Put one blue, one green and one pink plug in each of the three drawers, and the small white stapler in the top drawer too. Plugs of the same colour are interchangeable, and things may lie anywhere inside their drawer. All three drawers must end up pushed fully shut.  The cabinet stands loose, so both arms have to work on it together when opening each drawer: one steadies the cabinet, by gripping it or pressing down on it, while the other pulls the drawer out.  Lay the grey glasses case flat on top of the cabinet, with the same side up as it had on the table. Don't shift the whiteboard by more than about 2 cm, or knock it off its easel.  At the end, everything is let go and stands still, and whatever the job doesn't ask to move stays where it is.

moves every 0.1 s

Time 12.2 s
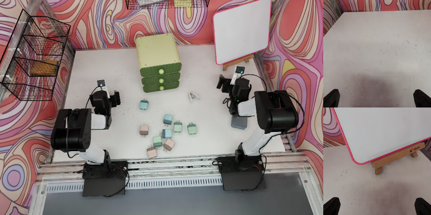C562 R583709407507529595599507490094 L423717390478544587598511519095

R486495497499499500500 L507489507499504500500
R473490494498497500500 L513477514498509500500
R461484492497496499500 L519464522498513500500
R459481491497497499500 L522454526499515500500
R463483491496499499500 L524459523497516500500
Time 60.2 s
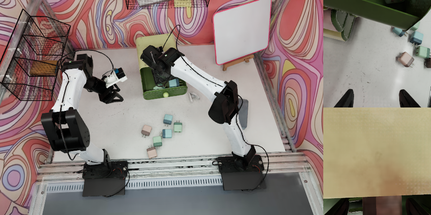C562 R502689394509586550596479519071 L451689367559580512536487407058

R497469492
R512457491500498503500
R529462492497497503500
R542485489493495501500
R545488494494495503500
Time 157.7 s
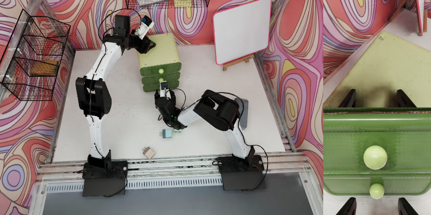C562 R496718394484525595599502516052 L484674433562556555565502424051

R498514502497498498500 L499510498496499501500
R497513502497498498500 L499510498496499501500
R497510501497498499500 L499510498496499501500
R497509498497498498500 L499510498496499501500
R498509497497498498500 L499510498496499501500
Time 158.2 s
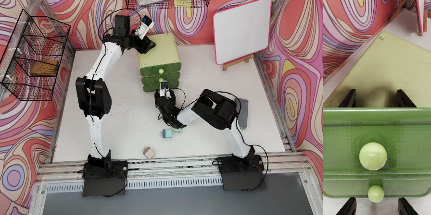C562 R496720395484525595599502516052 L484674433562556555565502424051

R498509496497497498500 L499510498496499501500
R499509496497497498500 L499510498496499501500
R499509496497497498500 L499510498496499501500
R500509496497498498500 L499510498496499501500
R501508496498499498500 L499510498496499501500
R502508497498500498500 L499510498496499501500
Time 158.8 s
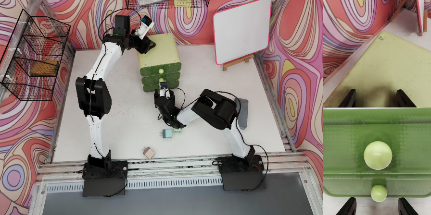C562 R495720395482526595598502518052 L484674433562556555565502424051

R502507497 L499510498496499501500
R502506497 L499510498496499501500
R501503498 L499510498496499501500
R501502498 L499510498496499501500
L499511498496499501500
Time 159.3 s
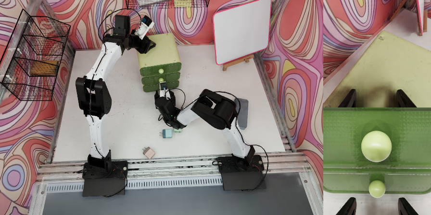C562 R495722395483528595598500518052 L484674433562556555565502424051

L499510498496499501500
L499510498496499501500
L499510498496499501500
R499500504 L499510498496499501500
R499501508 L499510498496499501500
R498501508 L499510498496499501500
R496498510 L499510498496499501500
R495495512 L499510498496499501500
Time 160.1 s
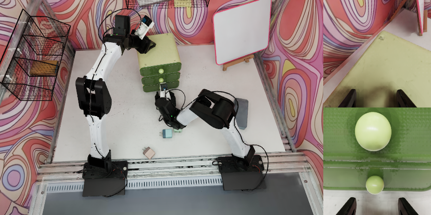C562 R496725395484529594599499517052 L484674433562556555565502424051

R494494514 L499510498496499501500
R494495514 L499510498496499501500
R494495513 L499510498496499501500
R494495511 L499510498496499501500
R494494509 L499510498496499501500
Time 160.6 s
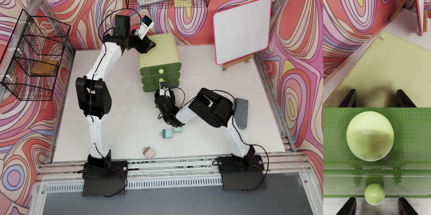C562 R495726398484529594599501517052 L484674433562556555565502424051

R495493507 L499510498496499501500
R495492506 L499510498496499501500
R495492506 L499510498496499501500
R495492506 L499510498496499501500
R496492506 L499510498496499501500
R497494505 L499510498496499501500
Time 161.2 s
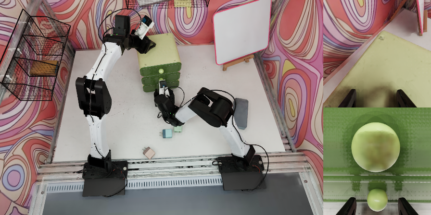C562 R494725400483528594599501517052 L484674433562556555565502424051

R498497503 L499510498496499501500
R499498501 L499510498496499501500
L499510498496499501500
L499510498496499501500
L499510498496499501500
L499510498496499501500
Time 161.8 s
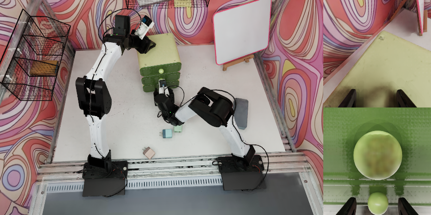C562 R494724400483528594598501518052 L484674433562556555565502424051

R500500500500500500461 L499510498496499501500
R500500500500500500461 L499510498496499501500
R500500500500500500481 L499510498496499501500
R499500500500499500490 L499510498496499501500
R500500500500499500490 L499510498496499501500
R499500500500499500490 L499510498496499501500
L499510498496499501500
L499510498496499501500
L499510498496499501500
L499510498496499501500
L499510498496499501500
L499510498496499501500
L499510498496499501500
L499510498496499501500
L499510498496499501500
L499510498496499501500
L499510498496499501500
L499510498496499501500
L499510498496499501500
R502500489498500500490 L499510498496499501500
